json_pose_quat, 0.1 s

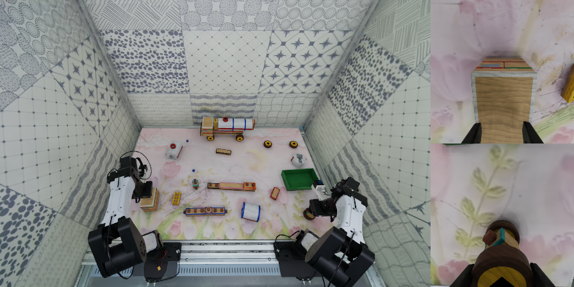R 148 -408 85, 18 0 -98, 2 -100 1, 51. L 218 380 109, 15 2 -99, 7 -100 -1, 40. Camera -112 59 894, 63 -1 -78, -1 -100 0
{"right": {"position": [0.148, -0.408, 0.085], "rotation": [0.003, 0.996, 0.008, 0.090], "gripper": 0.051}, "left": {"position": [0.218, 0.380, 0.109], "rotation": [0.008, -0.997, -0.036, -0.074], "gripper": 0.040}}

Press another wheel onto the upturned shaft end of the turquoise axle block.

{"right": {"position": [0.148, -0.408, 0.080], "rotation": [-0.011, 0.997, 0.007, 0.078], "gripper": 0.010}, "left": {"rotation": [0.009, -0.997, -0.036, -0.074]}}
